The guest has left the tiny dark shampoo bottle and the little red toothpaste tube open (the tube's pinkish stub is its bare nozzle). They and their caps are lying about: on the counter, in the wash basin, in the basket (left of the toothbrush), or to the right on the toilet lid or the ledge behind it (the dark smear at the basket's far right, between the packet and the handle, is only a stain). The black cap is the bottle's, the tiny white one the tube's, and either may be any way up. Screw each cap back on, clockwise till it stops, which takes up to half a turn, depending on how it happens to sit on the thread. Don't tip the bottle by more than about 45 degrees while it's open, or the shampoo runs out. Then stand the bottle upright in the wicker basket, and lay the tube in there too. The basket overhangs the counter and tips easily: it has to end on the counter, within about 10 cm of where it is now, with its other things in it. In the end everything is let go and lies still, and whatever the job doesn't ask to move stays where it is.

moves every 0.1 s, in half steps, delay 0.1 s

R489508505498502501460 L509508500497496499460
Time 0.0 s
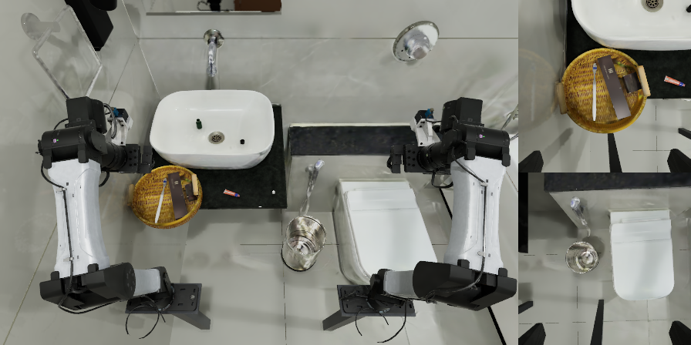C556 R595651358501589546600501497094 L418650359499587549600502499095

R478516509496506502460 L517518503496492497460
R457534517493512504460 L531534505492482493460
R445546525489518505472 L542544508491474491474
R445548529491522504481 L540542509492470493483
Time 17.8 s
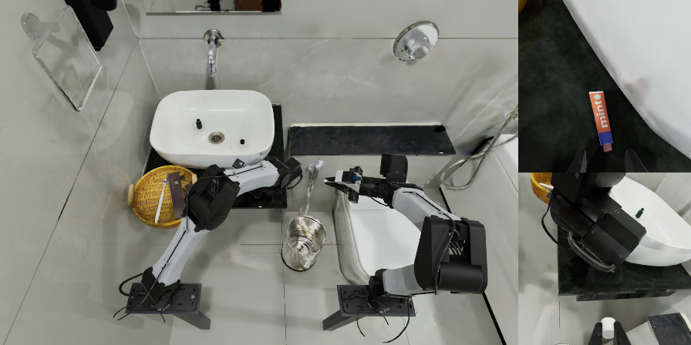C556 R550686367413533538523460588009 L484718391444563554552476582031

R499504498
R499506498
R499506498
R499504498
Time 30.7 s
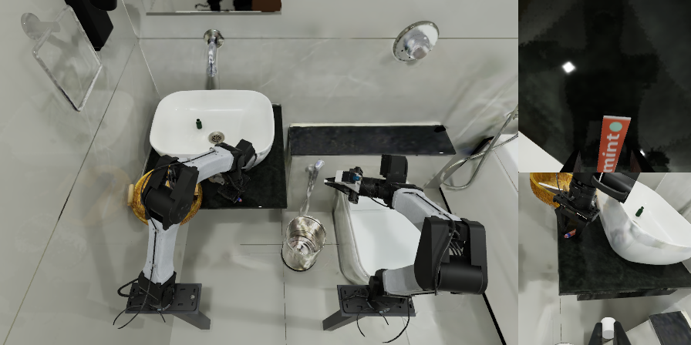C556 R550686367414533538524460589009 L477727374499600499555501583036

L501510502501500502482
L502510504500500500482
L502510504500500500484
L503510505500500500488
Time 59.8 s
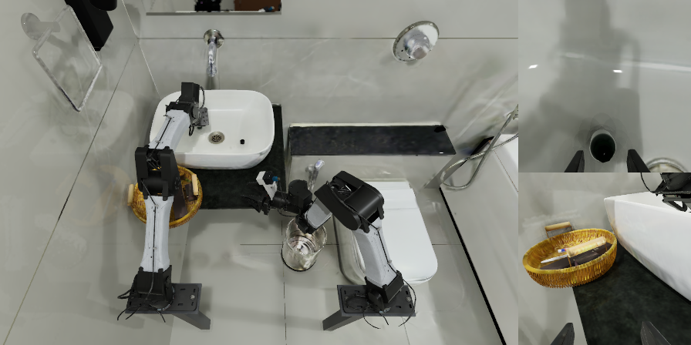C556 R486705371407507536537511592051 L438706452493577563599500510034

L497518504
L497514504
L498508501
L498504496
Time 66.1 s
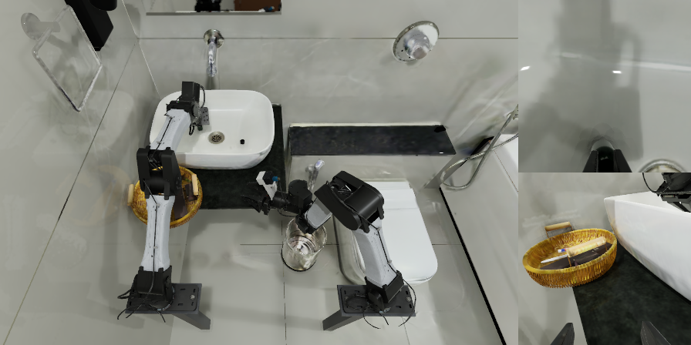C556 R486705371407507536537511592051 L438706452494579561600500510013

L498508505
L498508505
L500508504
L500508504
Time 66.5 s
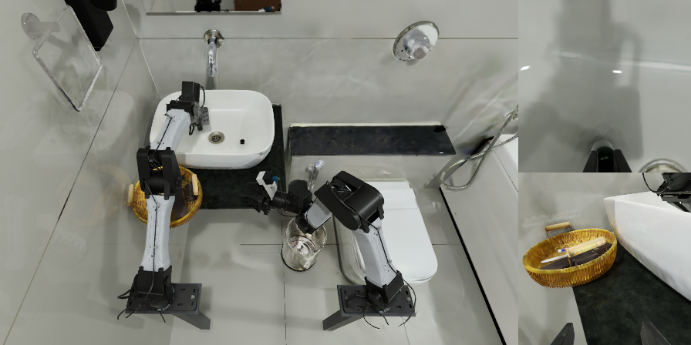C556 R486705371407507536537511592051 L438706452494579561600500510013

L500508504
L500508504
L499508503
L500506500
L499506498
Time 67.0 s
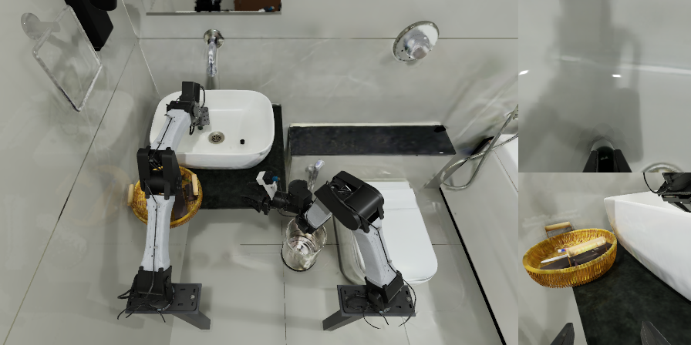C556 R486705371407507536537511592051 L438706453494578562600500510013

L498506496
L498506496
L498506496
L498506496
L498506496
L499506498
L501506497
L501506497
R500500496 L500492496
R499500494 L500478496
R498500487498504501500 L501452484
R497500481499504503500 L503426470497502499500
R497500481499504503500 L503418470
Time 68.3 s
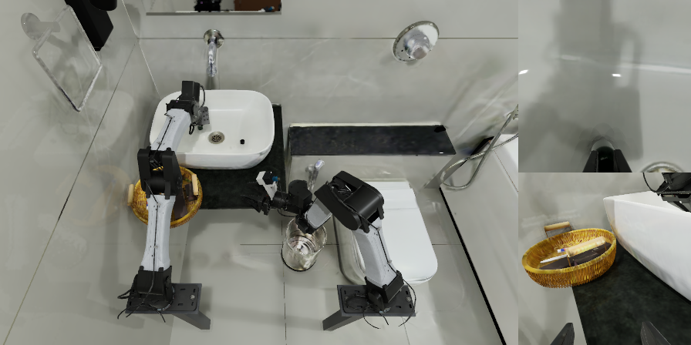C556 R486705370407508537538512592051 L438706453494579561600500510013

R494496478501506506500 L504402449498504496500
R495494480501508506500 L508384434502506495500
R494496478499510507500 L509368424504508494500
R497498486499508507500 L508366454513506494500
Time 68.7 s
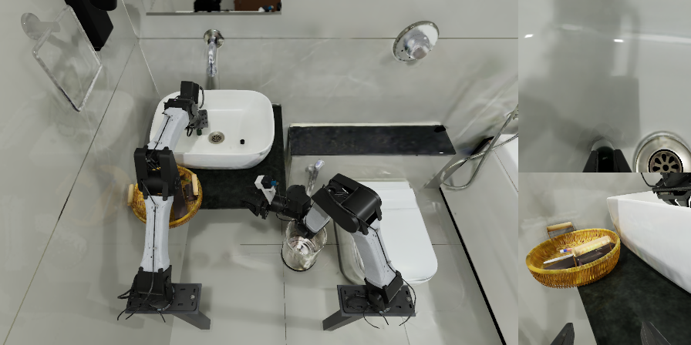C556 R485705367408506539539512591051 L438705442495586551600500508013

R496498491499510507500 L510358462519508493500
R494498492499510507500 L512368452516508492500
R488498488499512507500 L511372432512510492500
R492498488499508507500 L510376453517508494500
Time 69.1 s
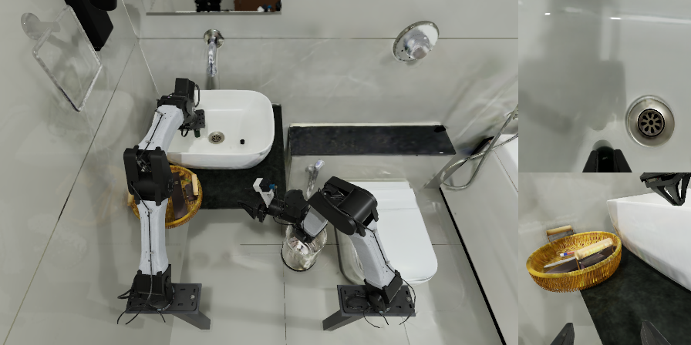C556 R482705365409504542542513590051 L439695433500587549600497505013

R489498496499510507500 L512372452519508493500
R488498504499512507500 L513376445516508492500
R483496506498512510500 L512378429512508492500
R485492505500508509500 L512386447514508493500
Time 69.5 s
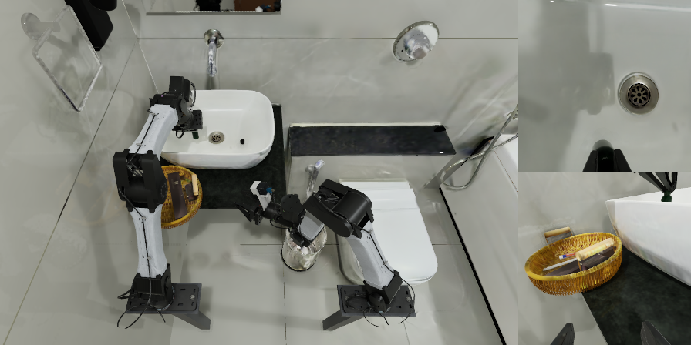C556 R480706364411503545545515588051 L440689425503587548600495502013

R482488513500508509500 L518390442514508493500
R479488521500510509500 L525398432512510492500
R471490523500510509500 L529404419508512489500
R469498524499508507500 L540402413510514488500
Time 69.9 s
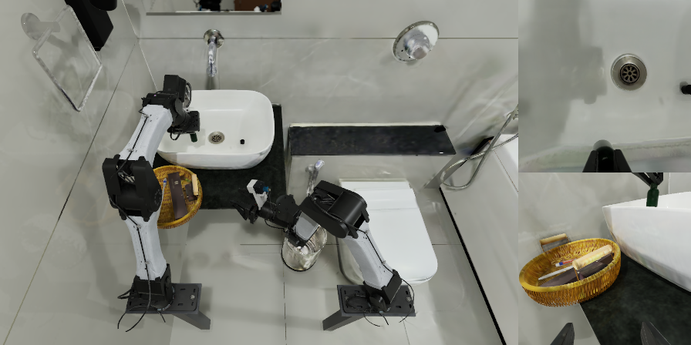C556 R477704367412499548547516587051 L441683416507589546600492500013

R473504527498508505500 L548404412510514488500
R472508529497508504500 L556412410510514488500
R481510520496506502500 L550422435511512490500
R479510521496504500500 L548432434508512489500
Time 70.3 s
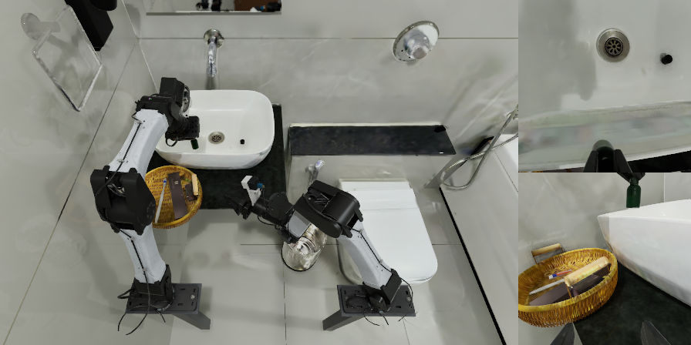C556 R472704371414496551550517585051 L446677404513589543599489494013

R477512525 L545440429507512488500
R473512527496504500500 L546444422506512486500
R469516531496504500500 L545466429505514484500
R468520534495504498500 L537488444507514483500
